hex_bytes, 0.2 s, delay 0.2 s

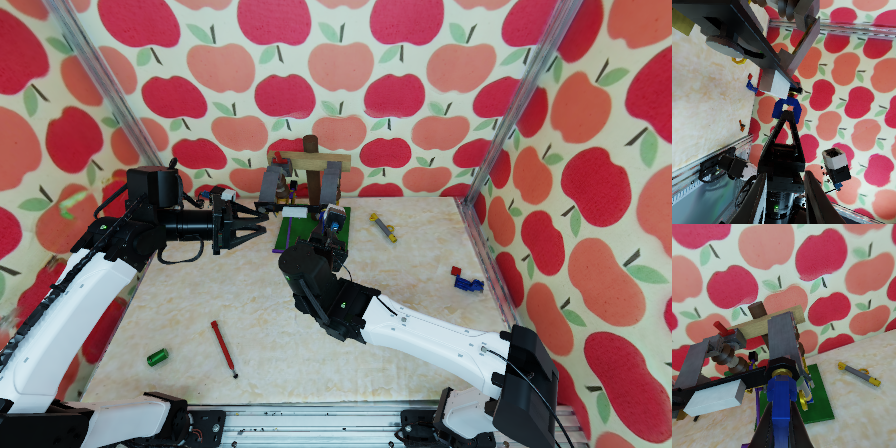R -29 462 385, 8 10 99, 94 31 -10, 10. L -154 426 361, 90 33 29, 27 -94 22, 29. Camera 798, 0 76 65, 100 0 0

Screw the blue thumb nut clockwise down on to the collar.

80380480082B7F99D5FFF800800800800800800B44
